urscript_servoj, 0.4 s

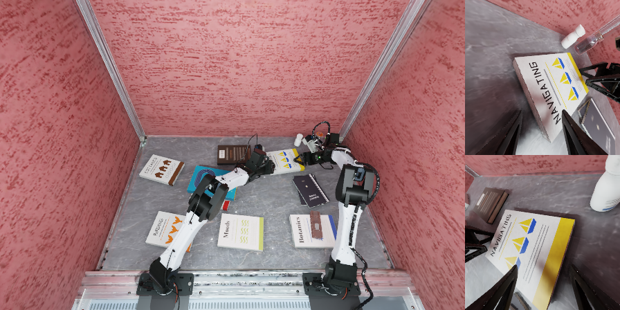R joints -11 141 114 -39 -43 -24, 561 -296 39, 41 61 -68, 48 -78 -41, 73. L joints -38 147 113 -1 7 -37, 521 -126 30, 57 -59 -58, -27 -79 54, 58. Camera -139 71 925, 63 -1 -77, 0 -100 1
servoj([-0.1876, 2.4681, 1.9921, -0.6880, -0.7491, -0.4149]) # right
rq_move(50) # right
servoj([-0.6579, 2.5714, 1.9775, -0.0228, 0.1174, -0.6523]) # left
rq_move(94) # left

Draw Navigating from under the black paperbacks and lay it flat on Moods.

servoj([-0.1882, 2.4717, 1.9994, -0.6963, -0.7532, -0.4145]) # right
rq_move(52) # right
servoj([-0.6582, 2.5599, 1.9719, -0.0211, 0.1158, -0.6541]) # left
rq_move(96) # left
